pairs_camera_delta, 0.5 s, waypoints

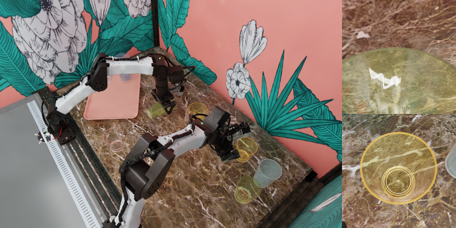R 242 127 876, 69 35 63, 18 76 -62, 91. L -33 -35 1104, 6 71 70, 51 58 -63, 91. Camera 873, 0 -63 -78

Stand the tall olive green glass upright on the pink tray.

R: rotation rx=+0.0 ry=+0.1 rz=+0.1 grip=+1 | L: position x=-6 y=+0 z=-2 rotation rx=-1.3 ry=-0.6 rz=+0.7 grip=-34
